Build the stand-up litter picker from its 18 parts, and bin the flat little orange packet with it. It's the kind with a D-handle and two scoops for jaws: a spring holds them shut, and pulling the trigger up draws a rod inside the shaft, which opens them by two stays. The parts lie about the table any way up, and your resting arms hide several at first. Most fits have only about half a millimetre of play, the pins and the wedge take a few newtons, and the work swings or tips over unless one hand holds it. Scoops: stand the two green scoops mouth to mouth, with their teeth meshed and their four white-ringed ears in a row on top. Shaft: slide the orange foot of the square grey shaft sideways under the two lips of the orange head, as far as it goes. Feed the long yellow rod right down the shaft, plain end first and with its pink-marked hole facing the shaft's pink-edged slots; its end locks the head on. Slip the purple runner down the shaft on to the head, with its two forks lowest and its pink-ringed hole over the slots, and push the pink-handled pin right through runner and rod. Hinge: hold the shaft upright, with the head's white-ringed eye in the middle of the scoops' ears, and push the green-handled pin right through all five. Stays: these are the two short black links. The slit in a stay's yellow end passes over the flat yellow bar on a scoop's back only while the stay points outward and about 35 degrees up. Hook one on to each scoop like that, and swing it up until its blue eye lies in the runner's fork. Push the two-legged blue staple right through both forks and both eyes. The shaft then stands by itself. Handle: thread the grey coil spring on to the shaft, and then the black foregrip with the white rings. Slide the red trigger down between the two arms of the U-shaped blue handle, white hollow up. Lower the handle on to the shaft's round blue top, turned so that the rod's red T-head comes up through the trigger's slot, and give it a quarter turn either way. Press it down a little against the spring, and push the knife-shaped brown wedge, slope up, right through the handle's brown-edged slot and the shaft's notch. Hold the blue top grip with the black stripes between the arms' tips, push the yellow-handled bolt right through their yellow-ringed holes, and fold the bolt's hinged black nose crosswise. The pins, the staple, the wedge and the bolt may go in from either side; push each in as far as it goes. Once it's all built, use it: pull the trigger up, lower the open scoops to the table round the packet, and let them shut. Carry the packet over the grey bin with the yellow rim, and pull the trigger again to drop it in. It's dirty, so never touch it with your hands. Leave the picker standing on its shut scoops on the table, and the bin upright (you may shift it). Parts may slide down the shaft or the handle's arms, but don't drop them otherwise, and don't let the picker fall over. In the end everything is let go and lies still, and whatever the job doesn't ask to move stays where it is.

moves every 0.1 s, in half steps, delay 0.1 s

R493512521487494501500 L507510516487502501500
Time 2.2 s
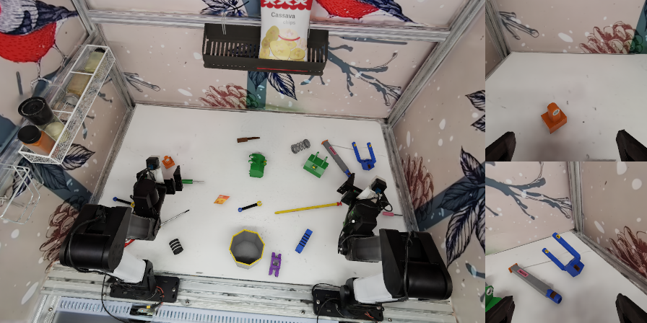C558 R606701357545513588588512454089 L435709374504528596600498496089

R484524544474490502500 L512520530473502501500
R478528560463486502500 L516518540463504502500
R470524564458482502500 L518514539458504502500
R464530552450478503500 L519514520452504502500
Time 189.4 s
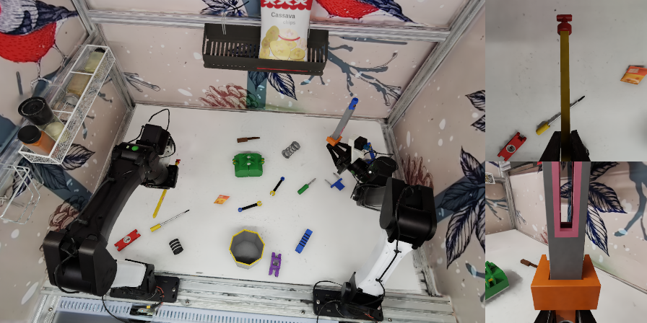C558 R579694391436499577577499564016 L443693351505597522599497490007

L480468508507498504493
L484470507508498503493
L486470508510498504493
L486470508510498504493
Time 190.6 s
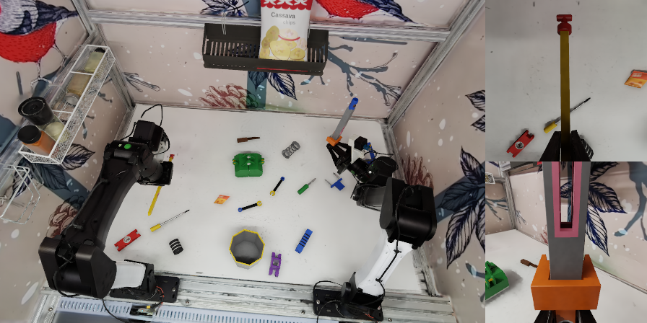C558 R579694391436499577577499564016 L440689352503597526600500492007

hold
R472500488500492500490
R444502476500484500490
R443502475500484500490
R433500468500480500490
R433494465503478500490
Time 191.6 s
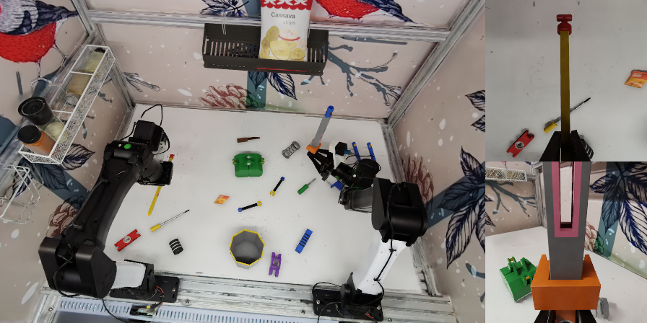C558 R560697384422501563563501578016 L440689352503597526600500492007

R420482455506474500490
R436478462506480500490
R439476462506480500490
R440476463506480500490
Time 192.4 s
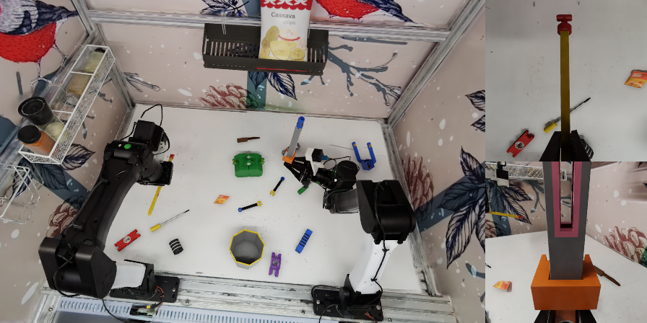C558 R538698374410500543543500590016 L440689352503597526600500492007

R469482477503488500490
R475482480503490500490
R478482483503492500490
R480484485501494501490
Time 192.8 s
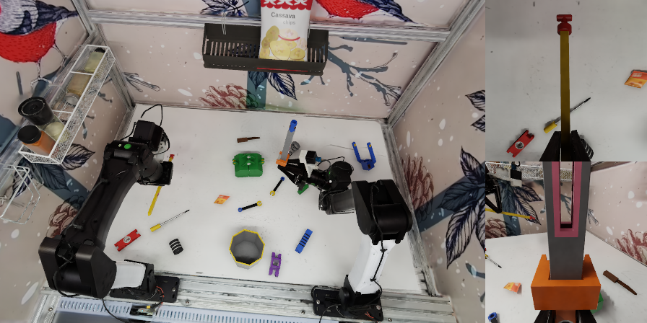C558 R533697371408500538538500592016 L440689352503597526600500492007

R482484487501494501490
R483484486501494501490
R485484487503494500490
R487484490
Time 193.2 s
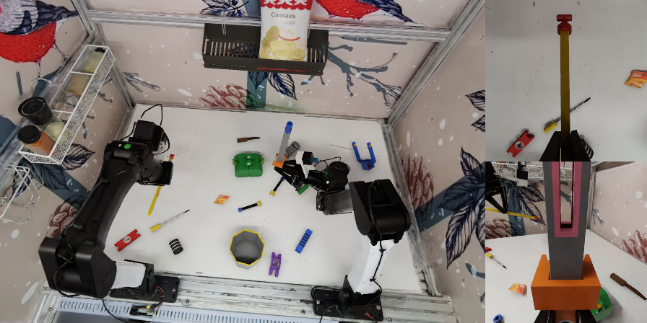C558 R530697370407500536536500593016 L440689352503597526600500492007

R493484493
R497484494
R499484496
R499484496
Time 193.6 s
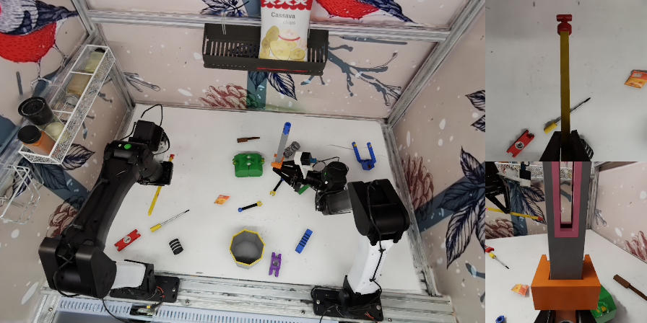C558 R530697369406500535535500594016 L440689352503597526600500492007

R499484496
R499484496
R499490496
hold
R501504499
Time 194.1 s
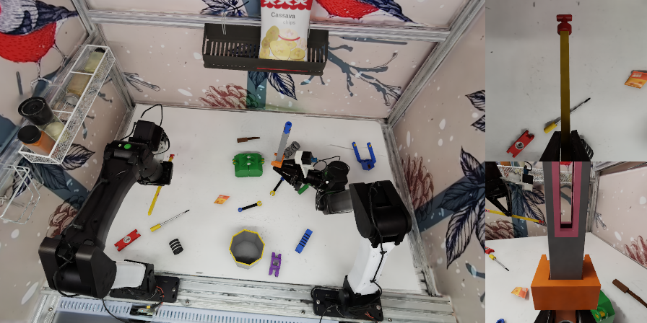C558 R529695369406499535535498594016 L440689352503597526600500492007

R501506499
R501504499
hold
hold
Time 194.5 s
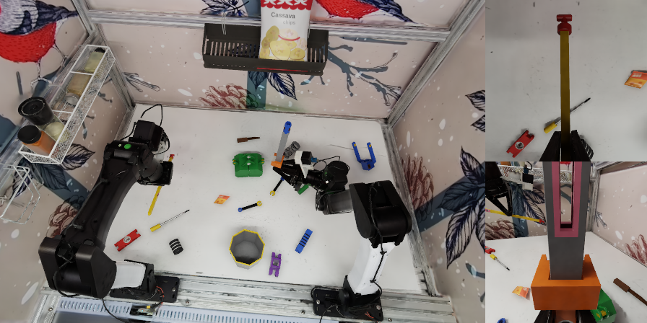C558 R529695369406499534534499594016 L440689352503597526600500492007

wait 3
L514476512511504500493
L526454522521508499493
L542422538537512498493
L550400546548516498493
L550388549554514498493
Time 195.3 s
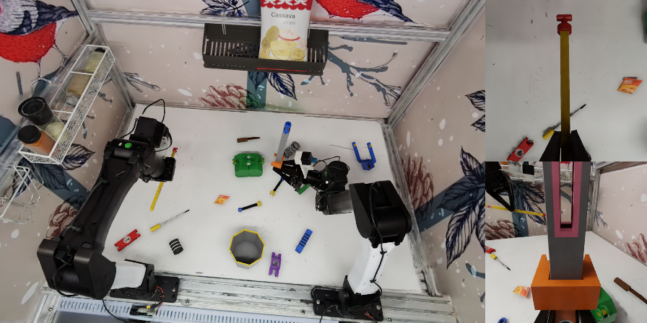C558 R529695368406499534534499594016 L445682356505593537599500486007

L548382550555514500493
L548382553555512500493
L548382553557514498493
L548380553558514500493
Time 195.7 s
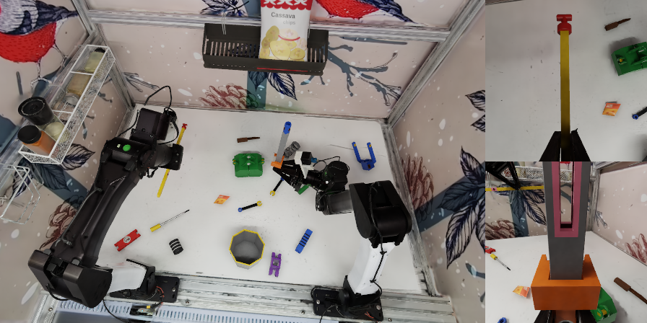C558 R529695368406499534534499594016 L453666364511581558598503479007

L548376553561514500493
L553370552562514498493
L556368552564514497493
L569372540564510491493
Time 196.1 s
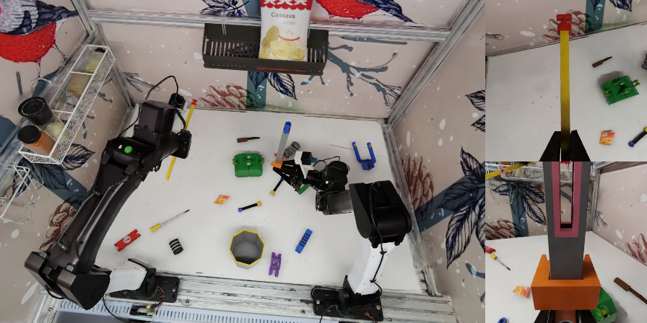C558 R529695368406499534534499594016 L461652371516564575596508472007

L581376527564508489493
L595384512563506481493
L598390503561502477493
L595398498561500474493
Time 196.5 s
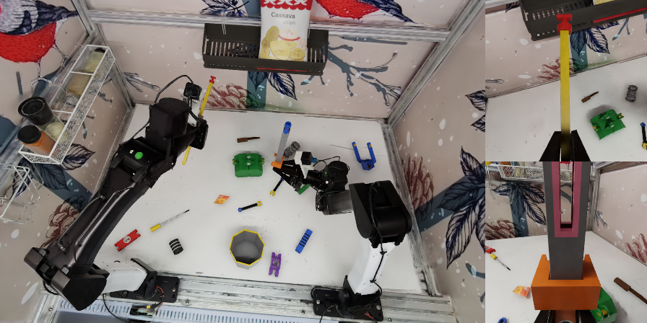C558 R529695368406499534534499594016 L477639373526541587594511467007

L593398496560498473493
L592394495560496470493
L593394496560496467493
L596402496559496469493
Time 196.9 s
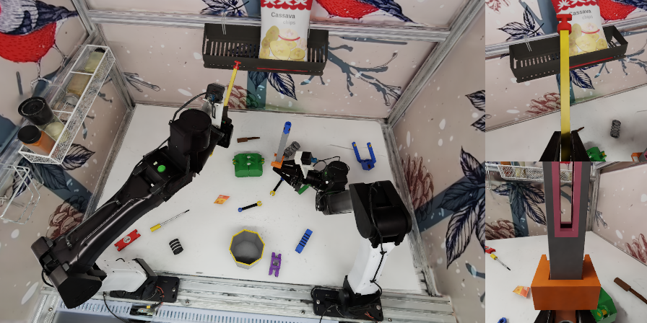C558 R529695368406499534534499594016 L494626371533514594594508466007

L595408495557496470493
L595406489557498470493
L591402485557498470493
L588392479559500469493
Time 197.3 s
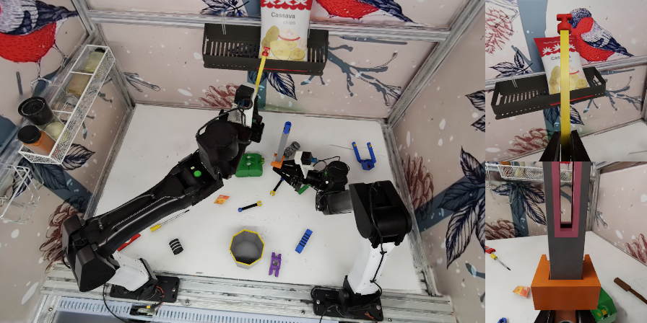C558 R529695368406499534534499594016 L513619372535489593594507466007

L585380473560502464493
L567386472554502467493
L546406470544500471493
L530426471536500477493
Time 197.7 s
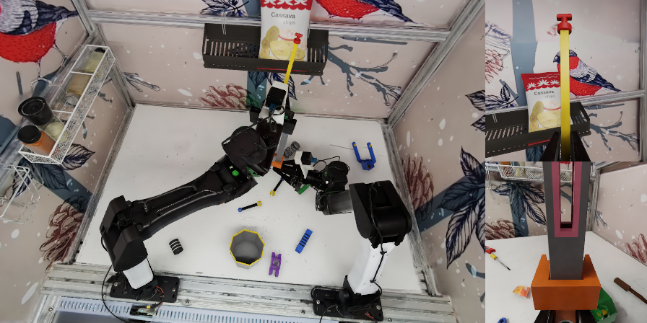C558 R529695368406499534534499594016 L527608371533463587594504466007

L525442474530500482493
L516460476521502488493
L512484480514502495493
L509498483509502497493
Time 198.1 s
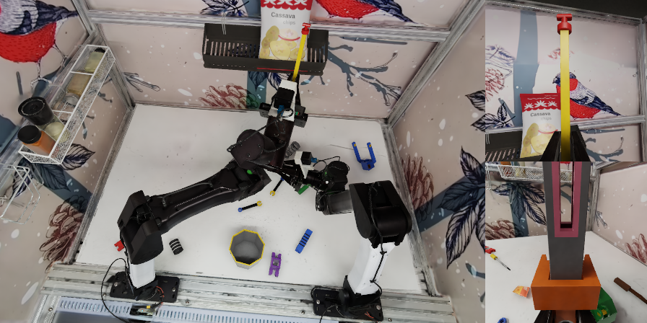C558 R529695368406499534534499594016 L529602370528452583595500468007

L510508485506504500493
L514520486504504501493
L517532489501504504493
L519534490501504504493
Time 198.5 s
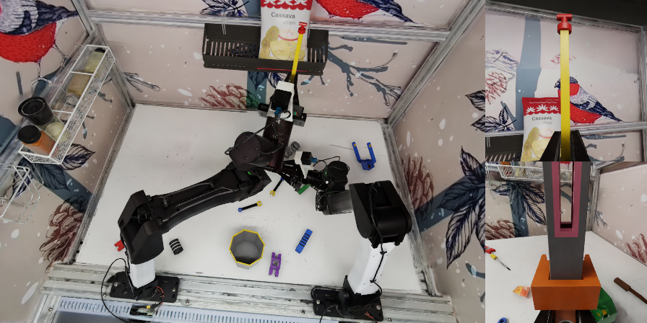C558 R529695368406499534534499594016 L528602369527450582595499468007

L517528489501504504493
L517520489501504504493
L517516489501504504493
L517516489501504504493
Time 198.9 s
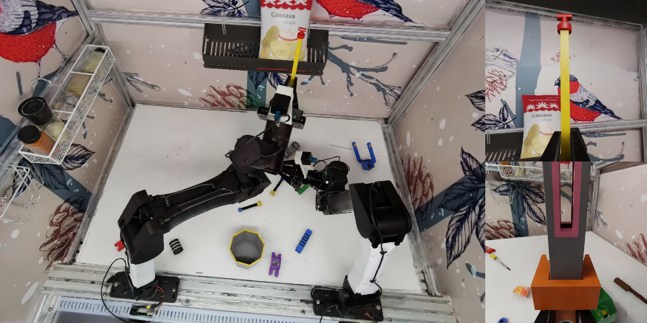C558 R529695368406499534534499594016 L528603369527450582595498468007

L517516489501504504493
L519518490501504504493
L517514492500504506493
L513510496
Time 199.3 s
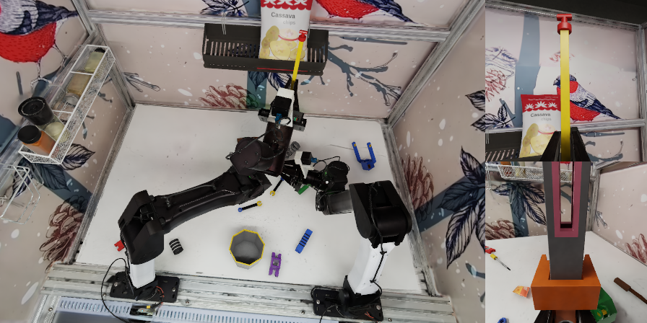C558 R529695368406499534534499594016 L530605368528450582594499467007

L507506499
L506504500
L503504500
hold
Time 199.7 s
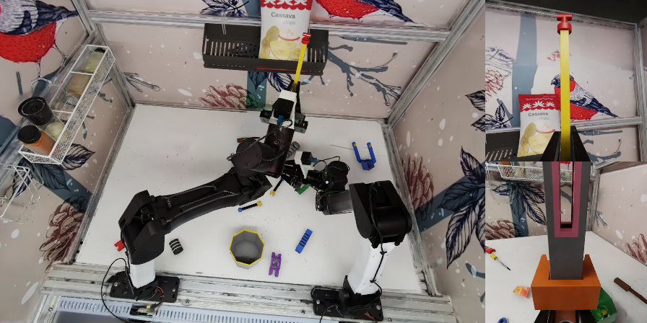C558 R529695368406499534534499594016 L530605368529450581594500466007

hold
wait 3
L504502501
L508504503500500503493
L508504503
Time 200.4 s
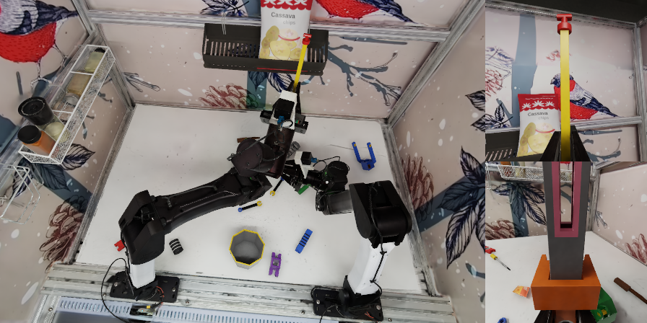C558 R529695368406499534534499594016 L531606368530450581594501466007

L507502502
L503496500
L500492500
L499492499
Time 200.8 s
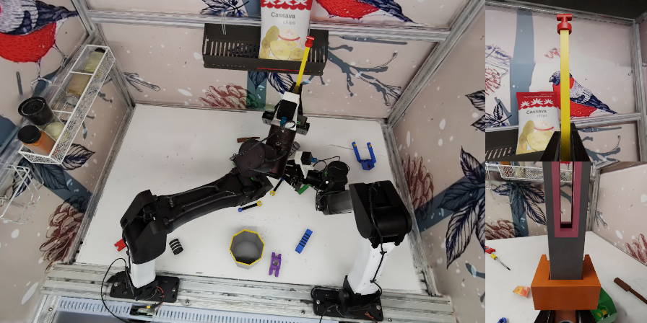C558 R529695368406499534534499594016 L532607368531451581594502466007

L497492500
L497492500
L499492499
L497492500
L497492500
L497494500
L499496501
hold
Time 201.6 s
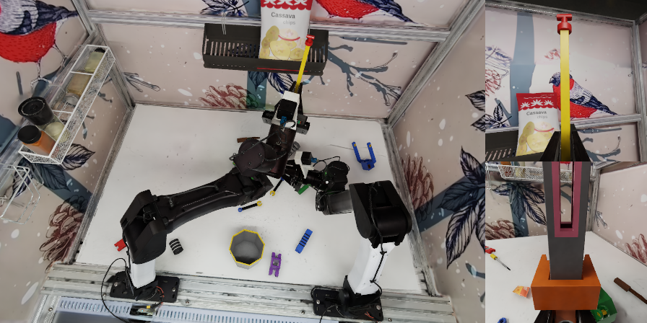C558 R529695368406499534534499594016 L532606368530450581594502466007

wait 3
L500504500
L500506500
L500512500
L500518500
L500524500
L500530500
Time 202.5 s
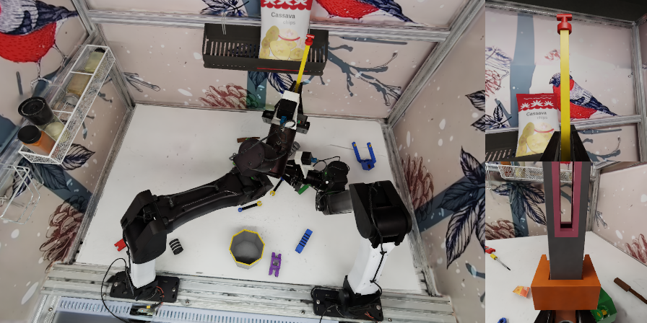C558 R529695368406499534534499594016 L531606368530450581594501466007

L501536501
L500534500
L499532501
L499532501
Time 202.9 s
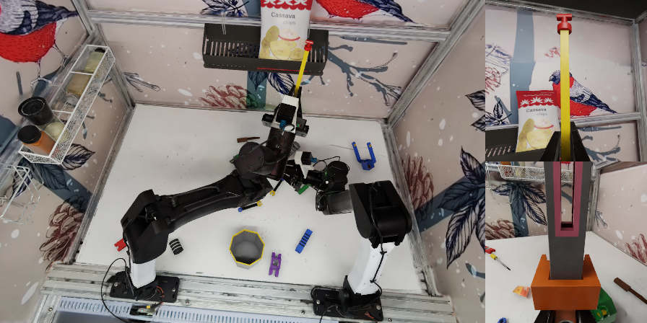C558 R529695368406499534534499594016 L532610368530450581594502466007

L499530501
L497530500
L497526500
L497520500
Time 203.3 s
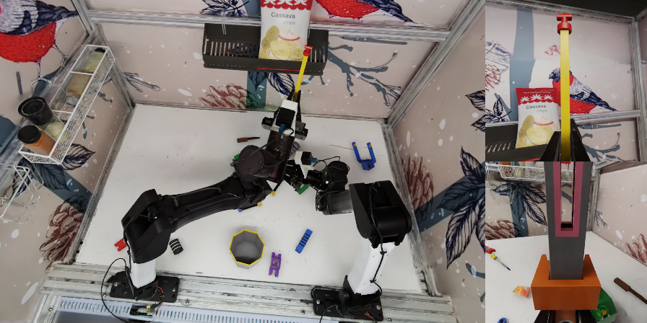C558 R529695368406499534534499594016 L532612368530450581594502466007

L497514500
L499514501
L499514501
L499514501
